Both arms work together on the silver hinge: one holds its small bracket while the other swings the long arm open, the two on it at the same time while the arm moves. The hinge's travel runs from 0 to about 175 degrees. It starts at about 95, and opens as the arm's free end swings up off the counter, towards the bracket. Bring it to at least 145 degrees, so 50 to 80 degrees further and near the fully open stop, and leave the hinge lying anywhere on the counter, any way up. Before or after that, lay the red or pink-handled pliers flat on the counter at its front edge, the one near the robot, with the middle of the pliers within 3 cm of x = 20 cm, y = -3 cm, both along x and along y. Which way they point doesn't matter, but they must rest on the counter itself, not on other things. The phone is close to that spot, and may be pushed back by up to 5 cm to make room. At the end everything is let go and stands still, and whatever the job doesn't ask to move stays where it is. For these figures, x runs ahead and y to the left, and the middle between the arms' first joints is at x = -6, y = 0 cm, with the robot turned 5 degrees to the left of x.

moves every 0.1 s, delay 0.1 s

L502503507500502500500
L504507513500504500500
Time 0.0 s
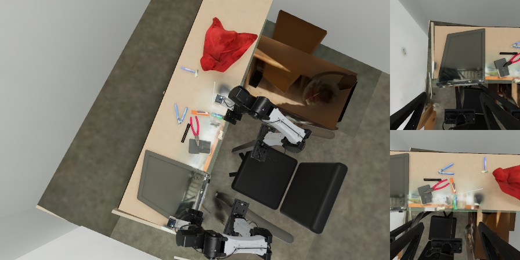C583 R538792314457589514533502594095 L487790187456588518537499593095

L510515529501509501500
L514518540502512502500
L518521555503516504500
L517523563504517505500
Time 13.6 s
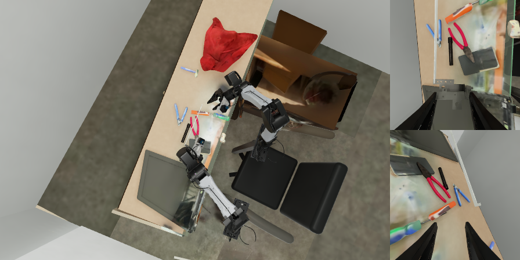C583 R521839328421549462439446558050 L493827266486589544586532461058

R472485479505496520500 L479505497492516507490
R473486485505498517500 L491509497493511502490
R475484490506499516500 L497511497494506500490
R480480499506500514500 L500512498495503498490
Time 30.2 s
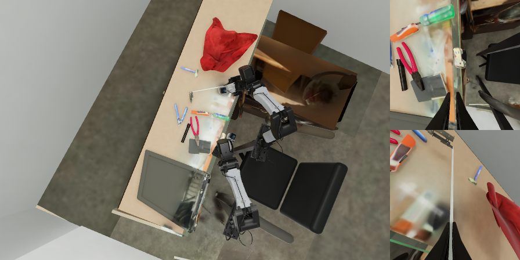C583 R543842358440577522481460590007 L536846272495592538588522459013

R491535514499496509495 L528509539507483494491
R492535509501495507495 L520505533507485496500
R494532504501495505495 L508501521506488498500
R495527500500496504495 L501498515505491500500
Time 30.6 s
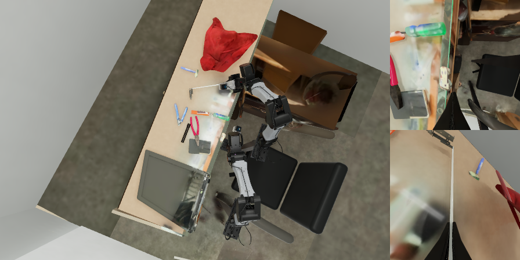C583 R543854365435574519485463591007 L548852281497592539594516471000

R495521499500496504495 L498498510504494501500
R495518497500496504495 L497498509504496501500
R496516495499496503495 L498498509503498502500
R497514493499496503495 L498498508503498502500
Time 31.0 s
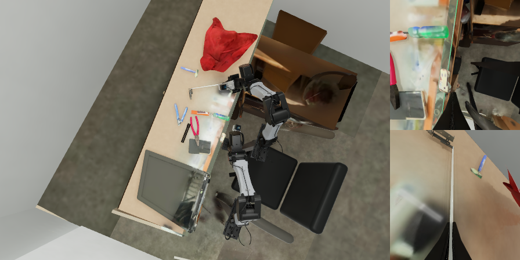C583 R542859367434572520485461591007 L549852283496591541596515477000

R496511493498496502495 L499499506
R497511492498497502495 L499499504
R497511492497497502495 L500499503
R497511492497497502495
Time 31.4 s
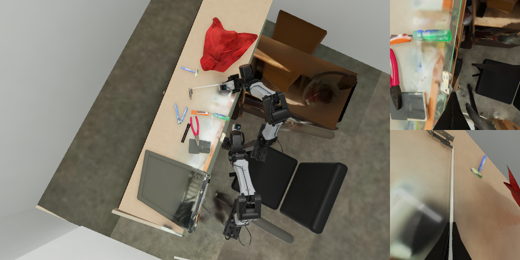C583 R542860367433572521484460590007 L548852284494590543596517479000

R497510492497497501495
R498506494
R499503497
R501502498
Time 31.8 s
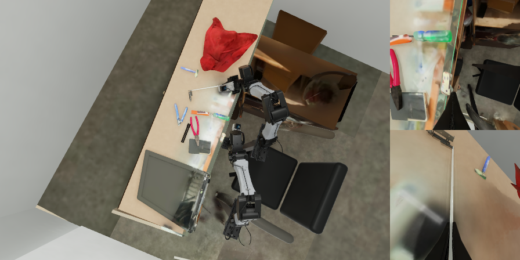C583 R541862365432571518483461591007 L548852285494590543596517479000

R501502499
hold
hold
hold
R501501500500500500514 L501508497500502500500
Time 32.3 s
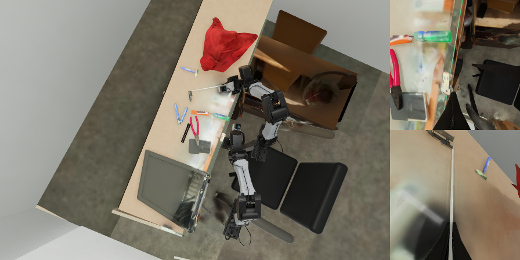C583 R541862365431571517483461591007 L548852285494590543596517479000

R501501500500500500512 L501516494
R502493500500500500509 L502526492499503500500
R503484500 L502534488498504500500
R504471498500499499500 L501531491499504500500
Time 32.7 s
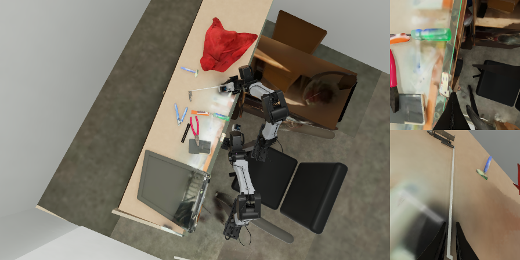C583 R541862365432571517482462591017 L548854284494590544596517479000

R503458497501498499500 L501526494500503500500
R492453490504491497509 L501515498
R483459480505485495509 L501509499
R476471467503480491513 L499506499
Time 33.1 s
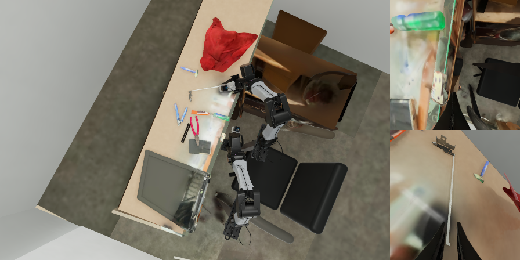C583 R542854363432572514478462590023 L548862283494590543596518477000

R472480457502477488509 L498506498
R474480457503476487513 L496507498
R476478460505476487509 L494506500
R478476462506476487513 L492504503
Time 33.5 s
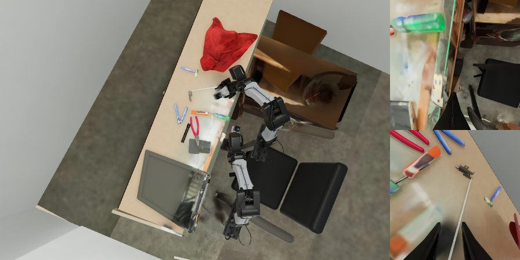C583 R531850351438578498453465581040 L548863283494590544596518477000

R478477461506476487509 L490501506
R480481459505476486510 L488500507
R482487458504476485506 L488500506
R484494457504477484507 L492502501498502498500
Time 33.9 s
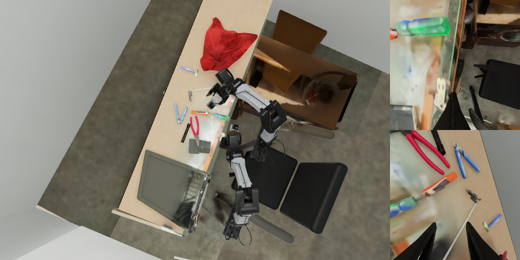C583 R520844338448584487429466562054 L546863286493589545595519477000

R486501456503477483500 L496503497498502498500
R489505456503476483500 L502500491497502498500
R490506457504476483500 L505495487498502498500
R491507458504476484500 L503483484498502498500
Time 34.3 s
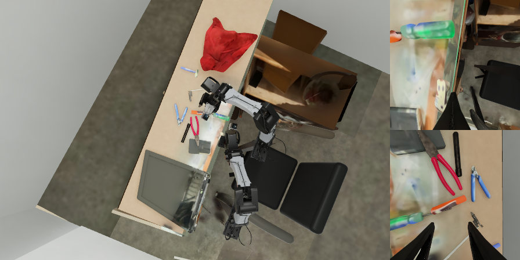C583 R513844326462590478414473543059 L545862288493589545595519477000

R492508458505476484500 L499470481
R493509459505476484500 L488467475500498501500
R493508460505475484500 L478471470500495503500
R494507462505476485500 L463486462500491507500
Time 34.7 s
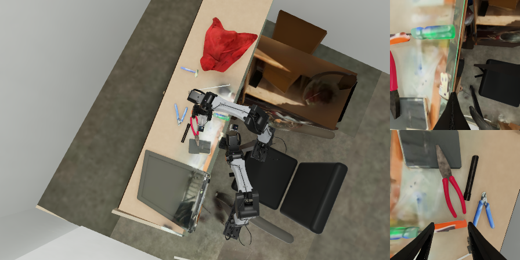C583 R505848310482595474402485514059 L544855285493589545595519477000

R495506463505477485500 L452498455498488510500
R500504471504481486500 L456502460498489510500
R503502479504486488500 L463497472501491509500
R509499490503492491500 L477492486503495507500
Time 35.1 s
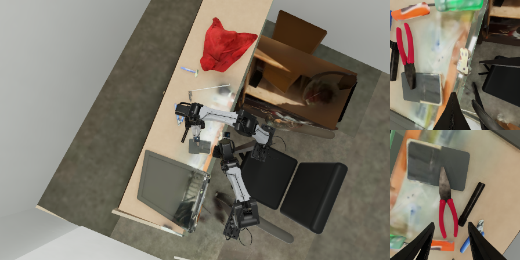C583 R498851297497597474401494490059 L532855273482589541596525488000

R512496497503496493500 L487491492503498505500
R511495501502498494500 L492492495502500503500
R509495501502498495500 L494494495
R508495501502498496500 L495495494
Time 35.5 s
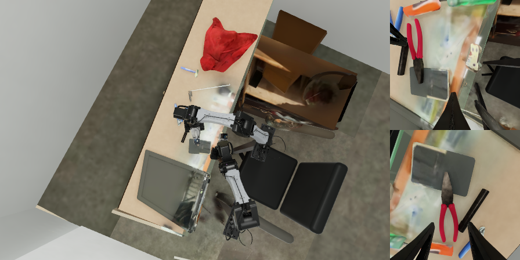C583 R499852296502597475401498486059 L529854272478588542595528491000

R508496501502499496500 L495495494
R507497500501499497500 L496496495
R504497500 L497497497
R502498499
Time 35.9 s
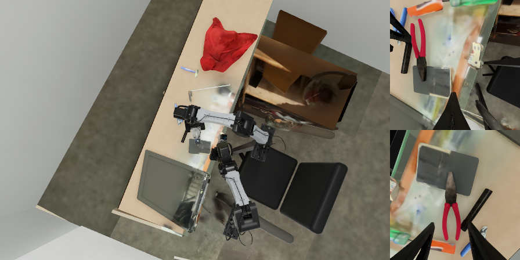C583 R501851296505597476401501485059 L528853271477588543595529491000

hold
hold
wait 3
R500508499 L499507496
R500516498 L497513492
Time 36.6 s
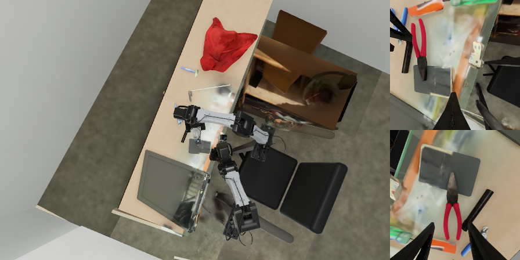C583 R501851296506597476401502484059 L528853270477587543595530490000

R501516498 L497512492
R499518498 L498511497
R497518499 L499508502502500500500
R497519499 L500510502
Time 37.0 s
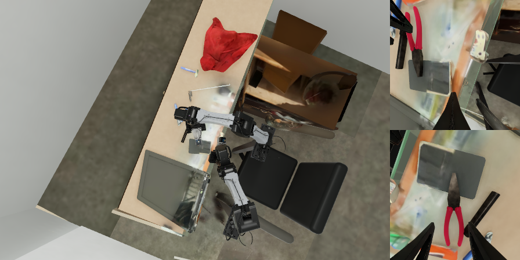C583 R502855295507597476401503484059 L527857267476588542595530491000

R498519499 L500511500
R498516500 L500510500
R498516500 L500511501
R499516500 L501513501
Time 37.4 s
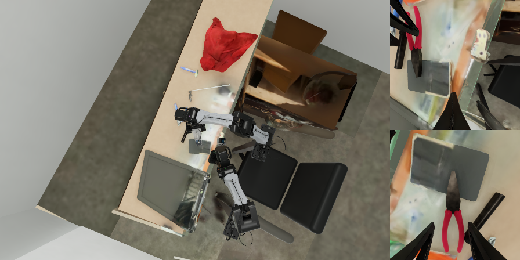C583 R502858295506597476401502484059 L526858267476587543595531492000

R499517500 L501515501
R500517500 L502518500
R500514500 L502516500
R500511499 L502514499
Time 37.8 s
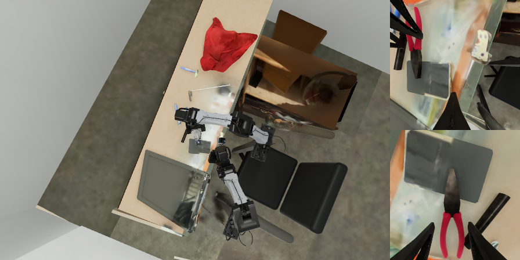C583 R502860295505597476401501484059 L526860267475586545595531492000

R500509500 L502512499
R500508499 L502511499
R501508499 L502512498
R501508499 L502512498
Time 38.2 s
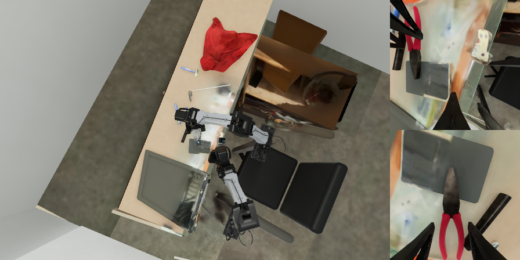C583 R501861295505597477401501484059 L526860267475586545595531492000

R501507499 L502510498
R500505500 L502506499
R500502500 L501502500
hold
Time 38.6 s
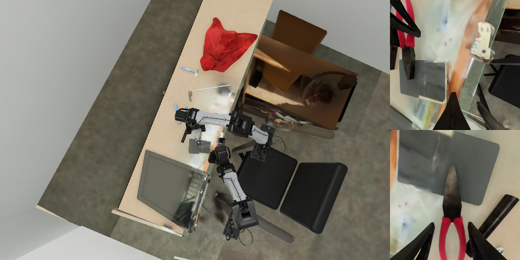C583 R502863295506597476401502484059 L526863267476587543595530492000

hold
hold
hold
R500499500500500500460
R500499500500500500460
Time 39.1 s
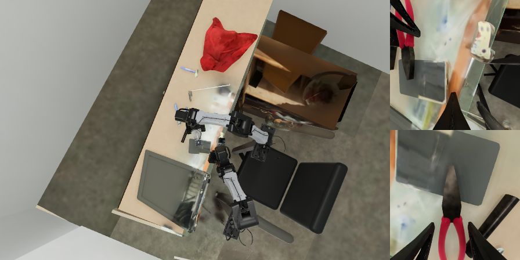C583 R502863295505597476401501484050 L526863267476587543595530492000

R500499500500500499460
R501499499500500499467
R501499500500500499466
R501499500500500499466
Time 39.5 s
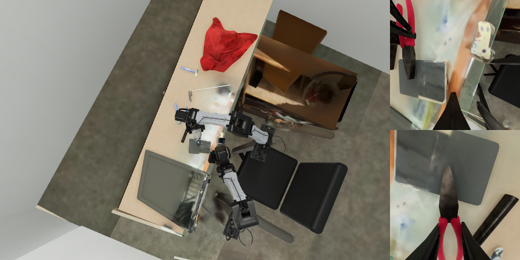C583 R502863295505597476401501484035 L526863267476587543595530492000

R502492500
R503484500
R503478501501501499490 L496499500
R501473503501503501490 L491499500
R499472504502505502490 L486499500
R499472505503506503490 L483499500
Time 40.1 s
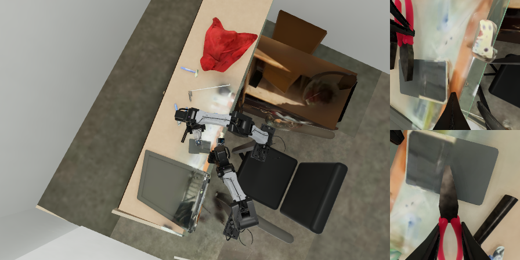C583 R503861295508597476401505485035 L525863266476588542595530492000

R498469507504507504490 L485497502
R496466508504508505490 L486495504
R495463509504508506490 L488494506
R495463510505509506490 L488494506
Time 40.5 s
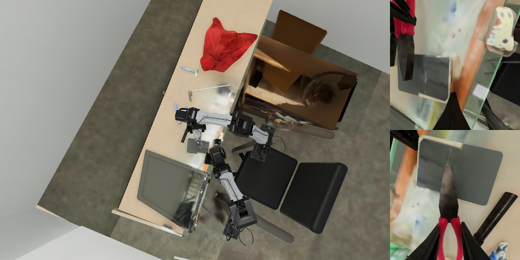C583 R504859295509597476401507490035 L521864265477588541595529492000

R496464509505509506490 L491494506
R497466509505508505490 L494494506
R496470508504506505490 L500487502
R495473508503504506490 L504480498
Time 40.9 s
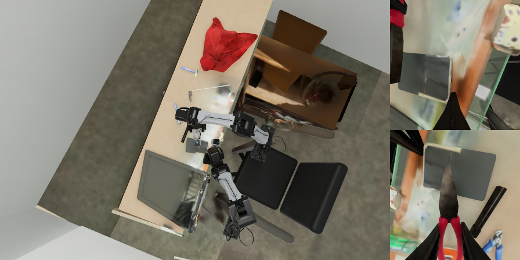C583 R504855296508597478400507497035 L520864265477588541595529491000

R496476507503503506490 L500465487
R496477506503502506490 L494451476
R496477506503502506490 L484449457502500501514
R496477506502501506490 L475458441500500500508
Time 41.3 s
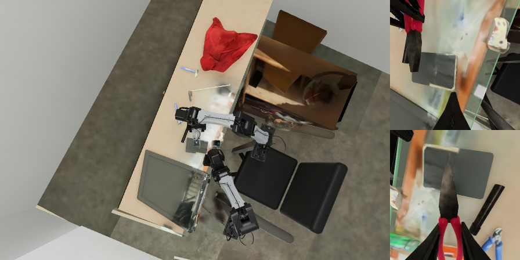C583 R504854296507597478400507499035 L518854262475586544595531493001

R499480500502502506490 L471472425497501499510
R502487494502502504490 L472480420496504498500
R510498480502503502490 L474482420496506497511
R516508470501504500490 L475481423497508497508
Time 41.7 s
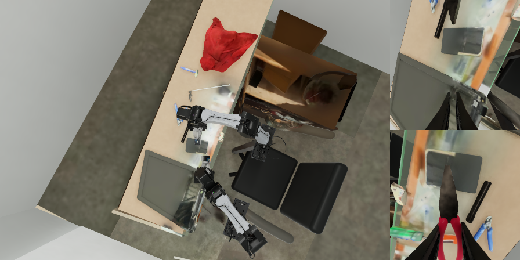C583 R504847296501598480400502502035 L503843239471585543595533500014

R519512459501505500490 L479482429498510497511
R516510456501506501490 L481479434499511497508
R514509457502507503490 L487477453501512499507
R513509458502508504490 L493479469502512499500
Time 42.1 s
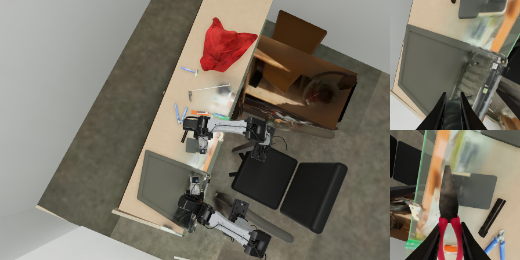C583 R513849283504598481400505505035 L490839213471588539595530501027

R514510458502509503490 L505489488502511498500
R514511458502509503490 L510495499502509497500
R511511461502509503490 L510496504502507497500
R510510465502509503490 L508495504502504498500
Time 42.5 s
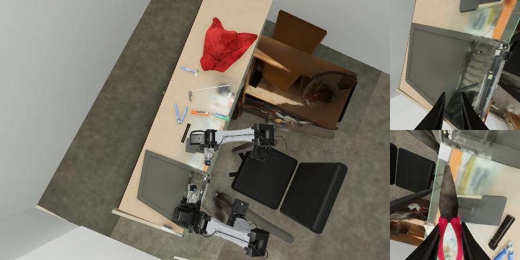C583 R520850269502599483401504510035 L488836207474588541595531494029

R505512474501508503490 L506494503503503498500
R502515481501507503490 L505493503503502499500
R498519490501505503490 L503494502
R496522494501503503490 L502495502
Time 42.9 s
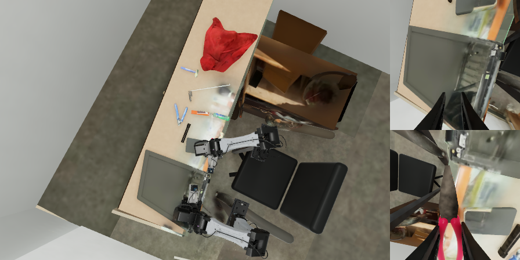C583 R525852261502599485401504516035 L490836208477588543595529492029

R494517496500502503490 L501496501
R493513497 L500496500
R494510497 L499497500
R496510497 L499497500
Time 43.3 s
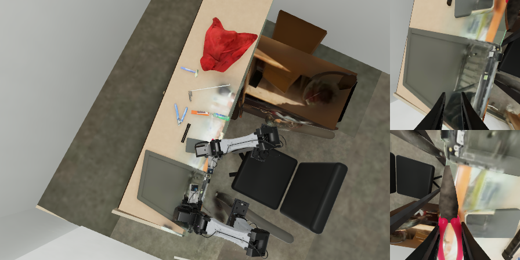C583 R524855261500599485402502519035 L490835208478587544595529492029

R497510497
R498510497
R498510497
R499508498
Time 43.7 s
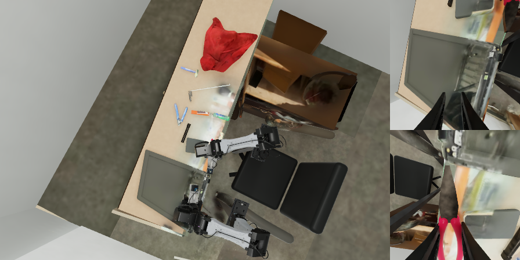C583 R524855260498599485402501519035 L490834208477587544595529492029

R499506499
R501504500
R501502500
hold
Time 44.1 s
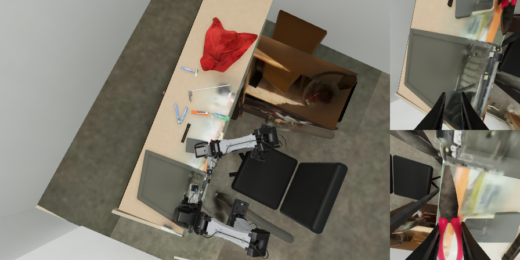C583 R523857260498599485402501518035 L490834208477587544595529492029

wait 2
R501505500500503499490
R501509500500505499490
R501512500500506500490
R500512500500505500490
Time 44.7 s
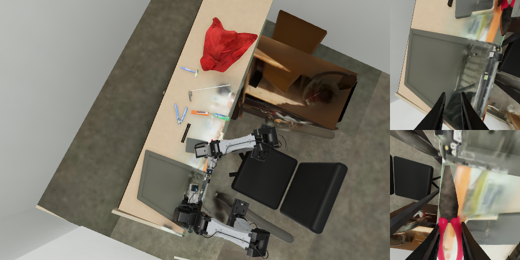C583 R524859260499599485402502521035 L490834208477587544595529492029

R498510500500505501490
R496507500500504502490
R496506500500503502490
R496507500
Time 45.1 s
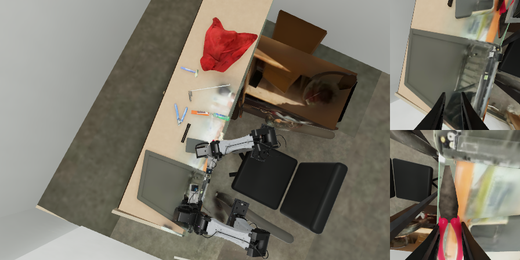C583 R525862260499599486403502525035 L490834208477587544595529492029

R497507500
R498506500
R498502500
R497500500
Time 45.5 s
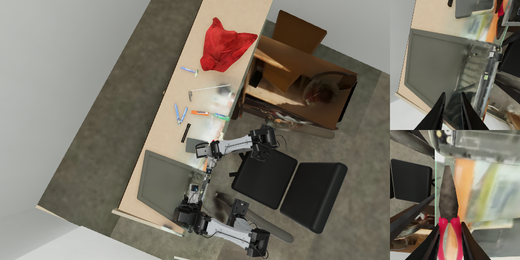C583 R524864260498599486403502526035 L490834208477587544595529492029

R498499500
hold
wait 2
R499500500500500500514
R499500500500500500512
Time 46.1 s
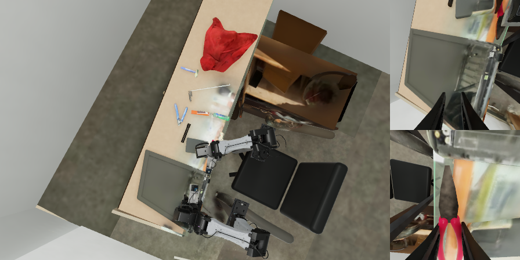C583 R524865260498599486403501526035 L490834208477587544595529492029

R499500500500500500510
hold
hold
hold
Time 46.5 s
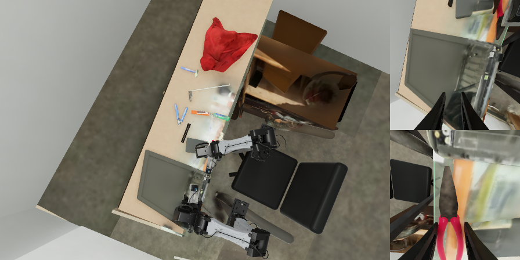C583 R524864260497599486403501526046 L490834208477587544595529492029

R499490500
R499481500
R499463502
R500448505
R502436515
R506433525
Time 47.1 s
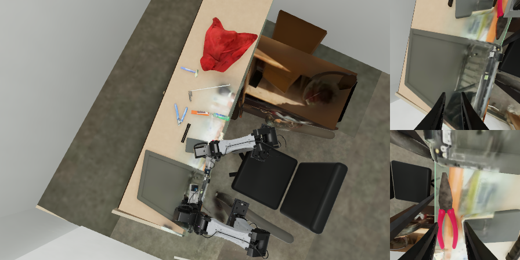C583 R522858260497599485403501526046 L490834208477587544595529492029

R511447527
R516461523500498496500
R518478512500496495500
R515487505500496496500
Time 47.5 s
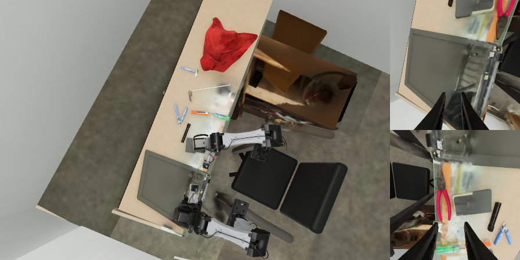C583 R520840268494599486404498529046 L490834208477587544595529492029

R510490502500497498500
R506491501
R504491501
R503491501
